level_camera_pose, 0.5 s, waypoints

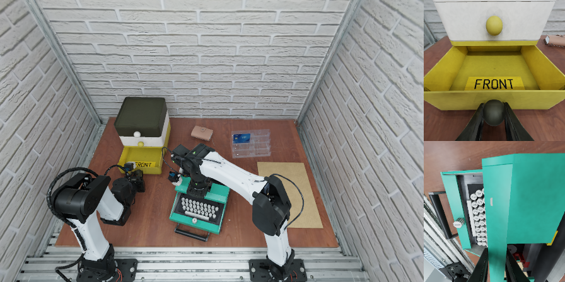R -36 767 362, 0 100 0, 27 0 96, 20. L -330 867 502, 2 33 94, 100 0 -2, 29. Camera 905, 1 78 63, 100 -1 0
R491692340500600500527500596020 L417717376502533594600500498029

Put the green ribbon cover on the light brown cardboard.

R492690341499600501529499596004 L417717376502533594600500498020
